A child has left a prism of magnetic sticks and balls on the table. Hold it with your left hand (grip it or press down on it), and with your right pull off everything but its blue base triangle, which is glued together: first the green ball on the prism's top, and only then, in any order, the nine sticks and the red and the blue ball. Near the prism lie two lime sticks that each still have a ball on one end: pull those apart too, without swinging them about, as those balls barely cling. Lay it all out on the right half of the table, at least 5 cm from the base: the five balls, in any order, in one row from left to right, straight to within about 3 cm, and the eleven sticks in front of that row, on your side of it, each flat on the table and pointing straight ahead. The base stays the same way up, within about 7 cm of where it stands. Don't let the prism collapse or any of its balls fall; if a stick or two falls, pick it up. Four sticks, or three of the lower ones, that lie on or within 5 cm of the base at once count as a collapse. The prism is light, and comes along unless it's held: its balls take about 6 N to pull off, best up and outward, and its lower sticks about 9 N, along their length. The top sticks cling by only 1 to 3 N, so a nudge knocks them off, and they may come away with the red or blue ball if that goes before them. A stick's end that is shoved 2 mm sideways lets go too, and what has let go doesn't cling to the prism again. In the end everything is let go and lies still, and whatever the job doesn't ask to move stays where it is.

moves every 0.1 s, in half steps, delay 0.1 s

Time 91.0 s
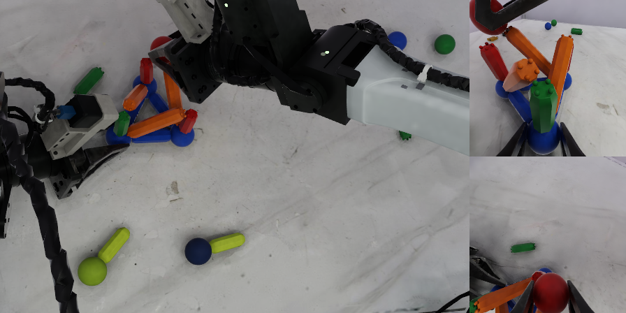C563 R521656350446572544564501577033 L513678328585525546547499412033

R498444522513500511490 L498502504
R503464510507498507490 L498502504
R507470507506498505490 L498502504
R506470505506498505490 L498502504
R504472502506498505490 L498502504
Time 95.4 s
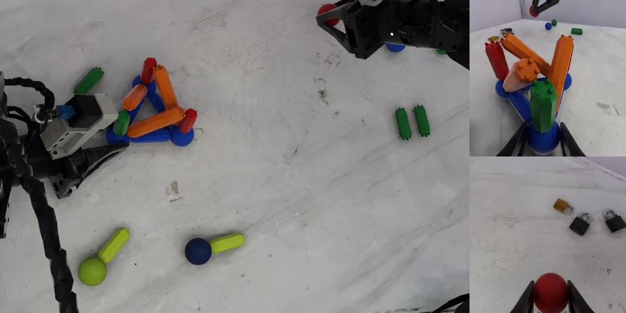C563 R581661377455574550573499568033 L513678328585525546547499412033

R567540515488496497490 L498502504
R553546514490496497490 L498502504
R537546510492494499490 L498502504
R524546505492494499490 L498502504
R514540504494494499490 L498502504
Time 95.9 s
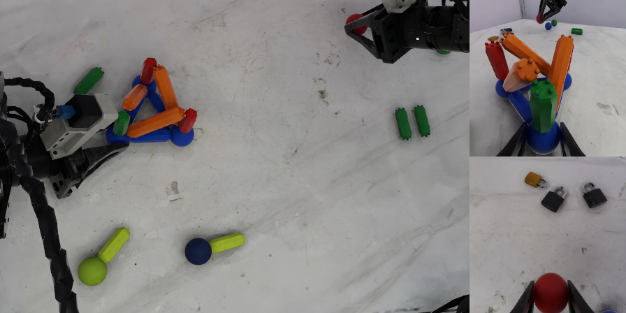C563 R595669380459578547574499567033 L513678328585525546547499412033

R506534505 L498502504
R500530502 L498502504
R496530500 L498502504
R496532496496498504490 L498502504
R497534494494498503490 L498502504
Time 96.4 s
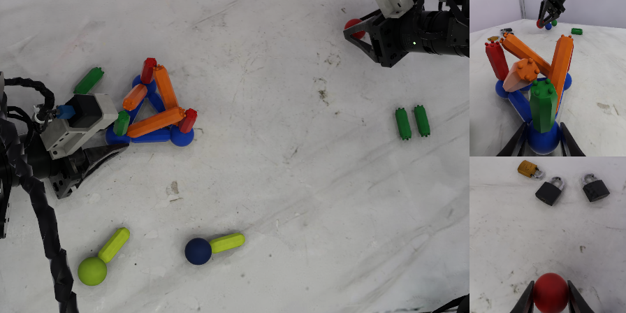C563 R597673381459578547574498568033 L513678328585525546547499412033

R497536492494498503490 L498502504
R497536492494498503490 L498502504
R497532490494498503490 L498502504
R497528490492498503490 L498502504
R497522490492498503490 L498502504
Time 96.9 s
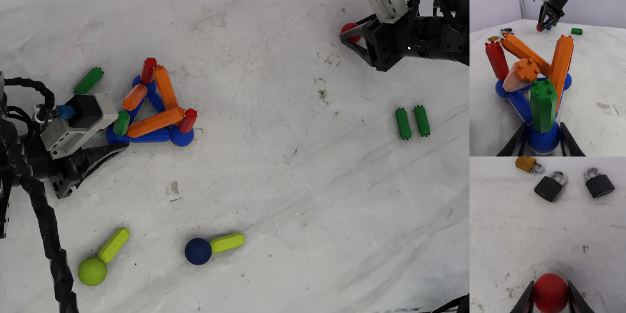C563 R597676382459578547573498568033 L513678328585525546547499412033

R497520490494498503490 L498502504
R497518490494498503490 L498502504
R497520490492498503490 L498502504
R499518492492498501490 L498502504
R499512492 L498502504
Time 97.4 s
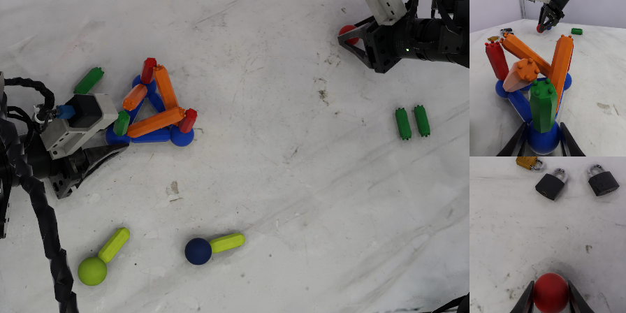C563 R596678381458578546573499568033 L513678328585525546547499412033

R501504494 L498502504
L498502504
L498502504
R500500498498500500519 L498502504
R500500498498500500519 L498502504
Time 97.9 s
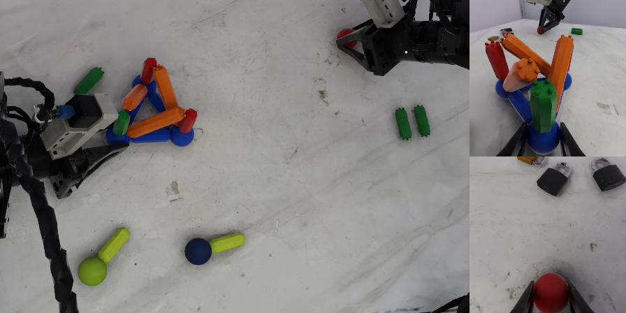C563 R596679381457578545573501569033 L513678328585525546547499412033

R500500498498500500517 L498502504
R500498502 L498502504
R499494506 L498502504
R499494508 L498502504
R499482508 L498502504
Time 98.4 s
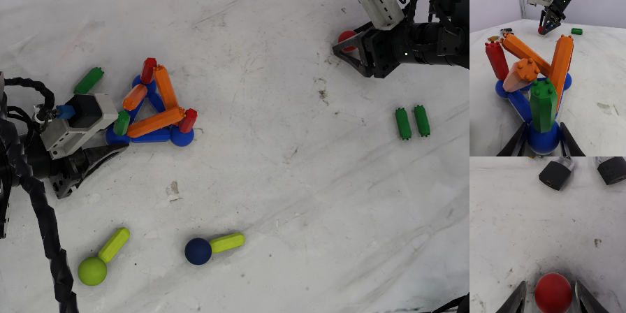C563 R596680379457579543573502569050 L513678328585525546547499412033

R499472506 L498502504
R500448504 L498502504
R500426500 L498502504
R487418487504498502500 L498502504
R475416471508496505500 L498502504
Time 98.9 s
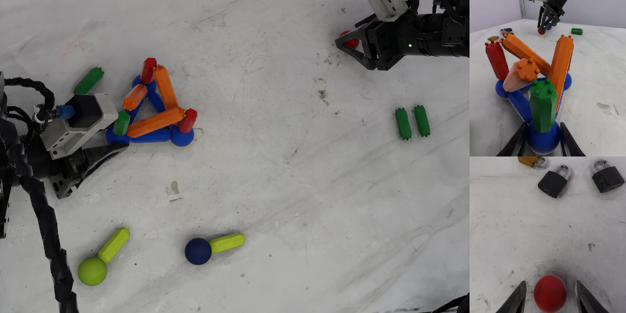C563 R596675381457580542573503569050 L513678328585525546547499412033

R455434451511488513500 L498502504
R437456435510480519500 L498502504
R436478437508480519500 L498502504
R432478442512478523496 L498502504
R429470446517478528500 L498502504
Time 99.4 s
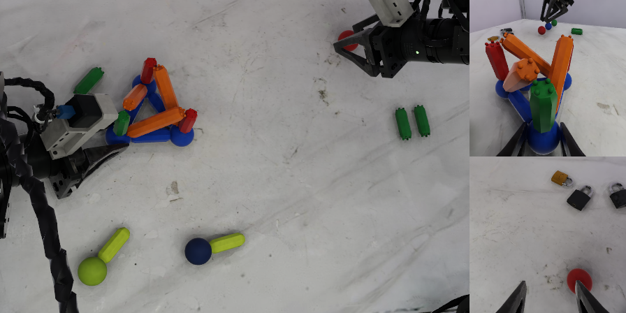C563 R589668372449576541567505574049 L513678328585525546547499412033

R435464451517478526500 L498502504
R429458450519476528500 L498502504
R427456450521476530500 L498502504
R433462450519478528500 L498502504
R429462446519476530494 L498502504
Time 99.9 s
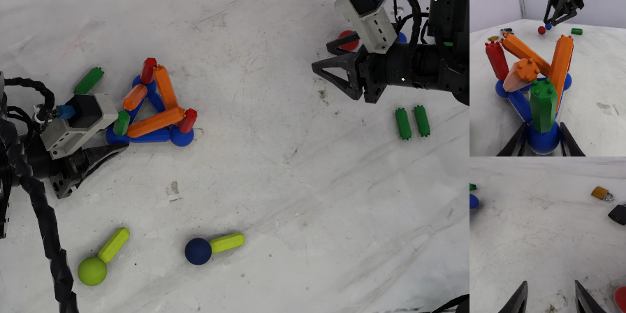C563 R578667361434565537555510583047 L513678328585525546547499412033

R427460446521474532494 L498502504
R435460451519478528500 L498502504
R431458446521476530500 L498502504
R430456444521476532500 L498502504
R437458447519478530500 L498502504
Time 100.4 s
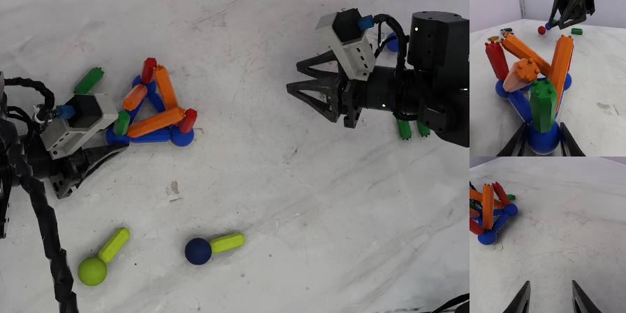C563 R567666351420553530542511590041 L513678328585525546547499412033

R434458444519476530494 L498502504
R432456444521476532494 L498502504
R439460449519478530500 L498502504
R438470445519476530500 L498502504
R437480449517476530500 L498502504
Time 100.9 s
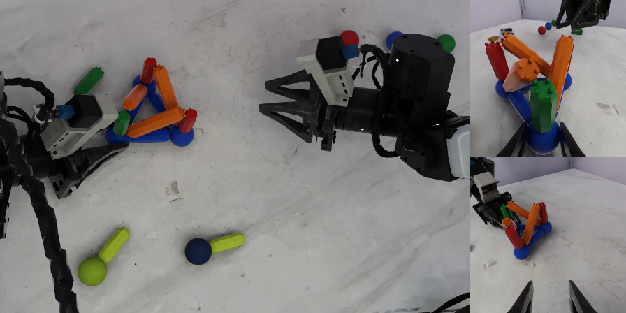C563 R555662340410537521526509596036 L513678328585525546547499412033

R447486452513480526500 L498502504
R452488459512482523495 L498502504
R459484467514486524495 L498502504
R461488470512486521500 L498502504
R467492470510488517500 L498502504
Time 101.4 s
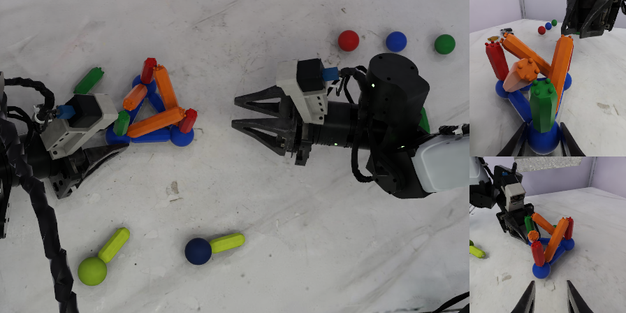C563 R545663333404525511513506599031 L513678328585525546547499412033

R476492477508492515500 L498502504
R481496486507496511500 L498502504
R485502490505498509500 L498502504
R487504491503498506500 L498502504
R485502492503498506500 L498502504
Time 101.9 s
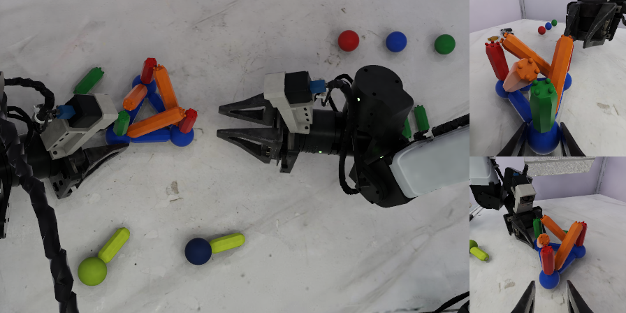C563 R541665331402519508508504600031 L513678328585525546547499412033

R485502494503498506500 L498502504
R486498496503500506500 L498502504
R490494497503500506500 L498502504
R492490497504500504500 L498502504
R492488497 L498502504
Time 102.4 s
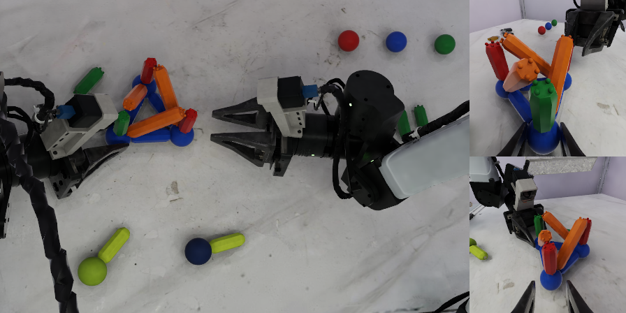C563 R540667330402518507507504600031 L513678328585525546547499412033

R494490497 L498502504
R494492495 L498502504
R496492496 L498502504
R498494498 L498502504
L498502504
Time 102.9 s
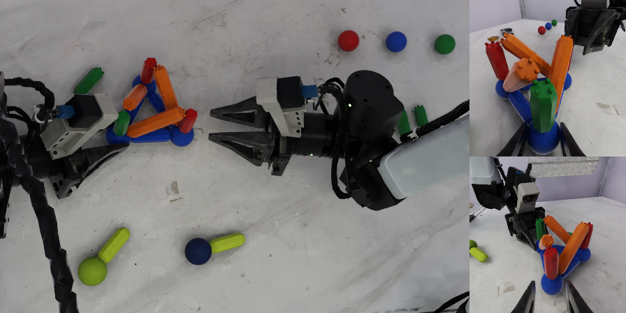C563 R539666330402517506506503600031 L513678328585525546547499412033

L498502504
L498502504
L498502504
L498502504
L498502504
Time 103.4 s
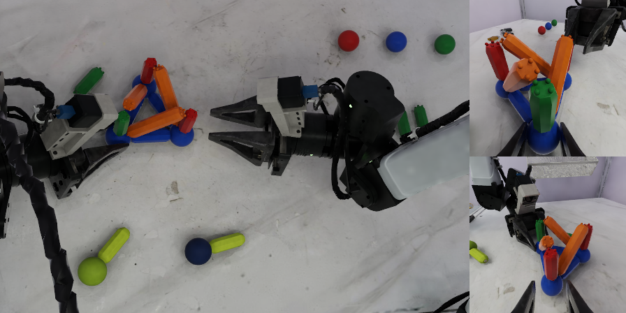C563 R539666330402516506507503600031 L513678328585525546547499412033

L498502504
L498502504
R490500501 L498502504
R480500502502498500500 L498502504
R471500505502496502500 L498502504
R469500509504496502500 L498502504
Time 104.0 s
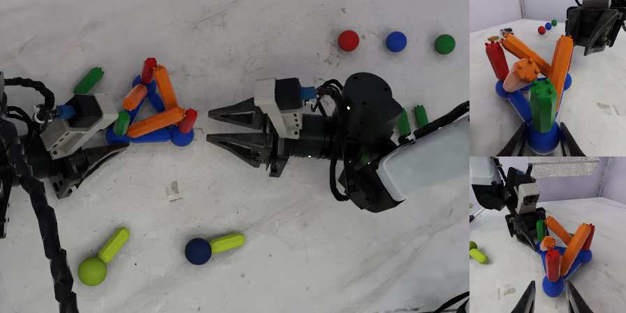C563 R538666329402516506506502600031 L513678328585525546547499412033

R477508510 L498502504
R481510508 L498502504
R481510508 L498502504
R481506508 L498502504
R481508506 L498502504
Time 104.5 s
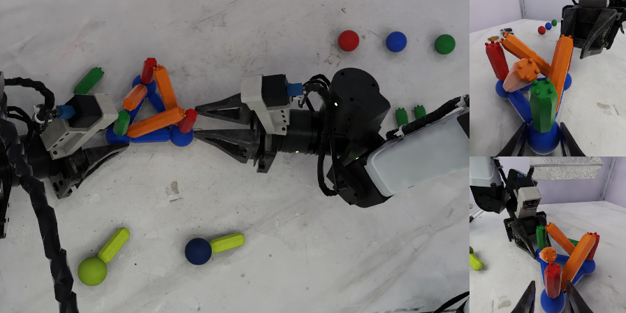C563 R534665330401515505505501600031 L513678328585525546547499412033

R483510506 L498502504
R487510507 L498502504
R491510507 L498502504
R495510508 L498502504
R495510508 L498502504
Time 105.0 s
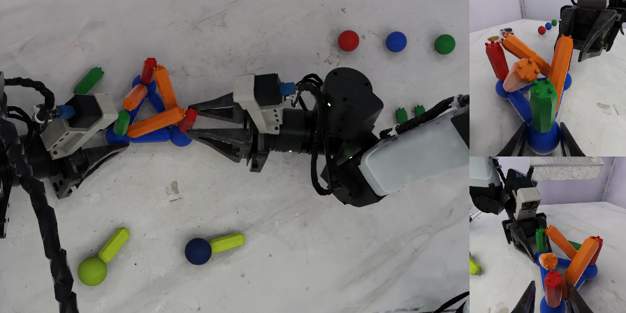C563 R532666330401515505505500600031 L513678328585525546547499412033

R495510506 L498502504
R498508504 L498502504
R498504502 L498502504
L498502504
L498502504
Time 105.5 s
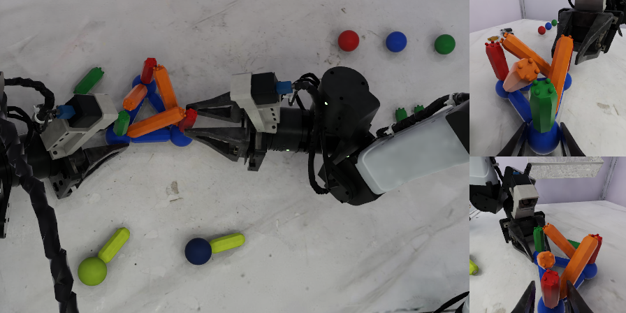C563 R531666331401515505505501600031 L513678328585525546547499412033

L498502504
L498502504
L498502504
R500502500498498498469 L498502504
R500502500498498498469 L498502504
R500502500500498500485 L498502504
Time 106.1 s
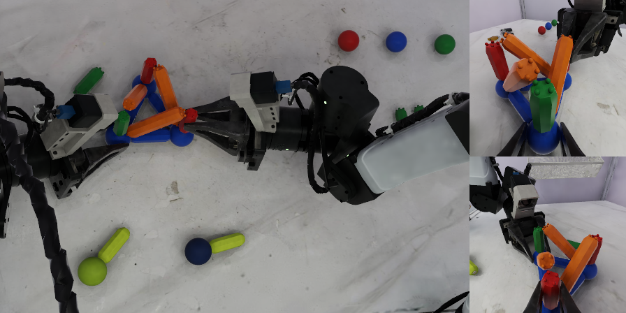C563 R531667331401515505505501600017 L513678328585525546547499412033

R502502500500500500485 L498502504
R502502500500500500485 L498502504
R506500501 L498502504
R510500503 L498502504
R516498504 L498502504
R522496504 L498502504
R526496505 L498502504
R533494508 L498502504
R537494510 L498502504
R541492512 L495502506
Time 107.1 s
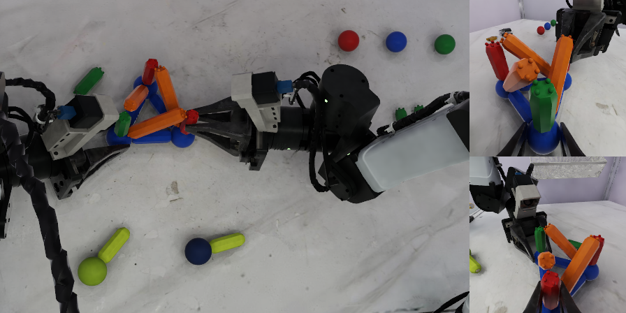C563 R532667330401515502502501600017 L513678327586525545547499412033

R552478520 L493502507
R560464523498506496490 L491502507
R557452516493510489490 L491502507
R555448514486514480490 L491502507
R559466516477520473490 L491502507
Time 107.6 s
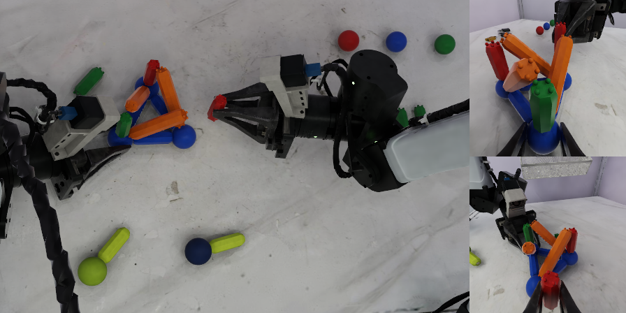C563 R541662336402519507508505600017 L513678327586525545546499411033

R564492521469526466490 L491502507
R567512529464530462490 L491502507
R569516534464532460490 L491502507
R569512534464532462490 L491502507
R569510532466530462490 L491502507
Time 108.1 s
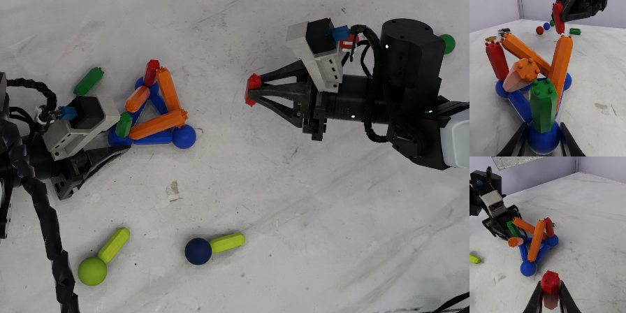C563 R551659342410539518526519595017 L513678327586525545546499411033

R572510526466530462490 L491502507
R574510522466530462490 L491502507
R579508517468530462490 L491502507
R579506513468530462490 L491502507
R582506509470530463490 L491502507
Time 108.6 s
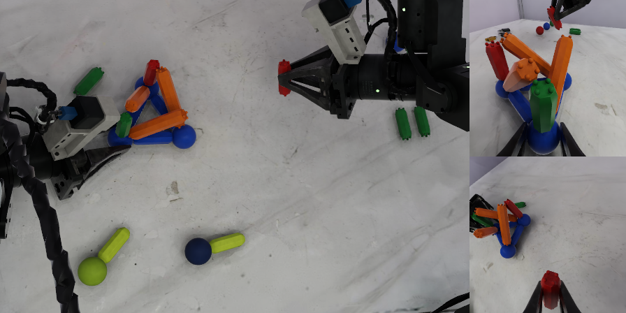C563 R563661349425562523549530582017 L513678327586525545546499411033

R582506505470530463490 L491502507
R583510497468530462490 L491502507
R583514493466532462490 L491502507
R584518487464532462490 L491502507
R586524483462534462490 L491502507
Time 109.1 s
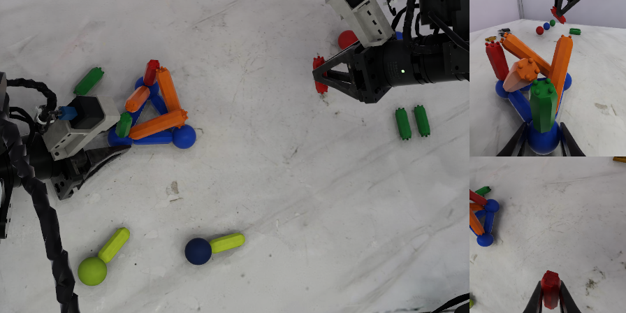C563 R577661352445581522569529566017 L513678327586525545546499411033

R587530479460534461490 L491502507
R587530477460534461490 L491502507
R585528475462534462490 L491502507
R585524473462534462490 L491502507
R585524473462534462490 L491502507
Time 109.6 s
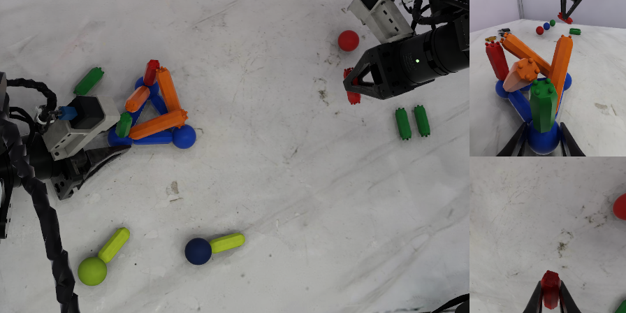C563 R590665351468594512586523546017 L513678327586525545546499411033

R585524473462534462490 L491502507
R586528471462534462490 L491502507
R584530469462534462490 L491502507
R574536470464532464490 L491502507
R559538472467530466490 L491502507
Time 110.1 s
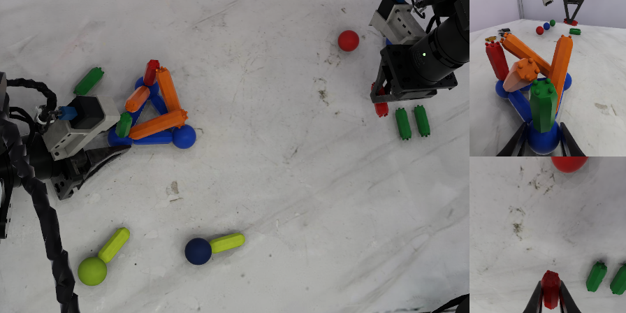C563 R603670350490599498596510524017 L513678327586525545546499411033

R545534473473524473490 L491502507
R533528475480516480490 L491502507
R522522478487510489490 L491502507
R518518482491506493490 L491502507
R514520483492504495490 L491502507
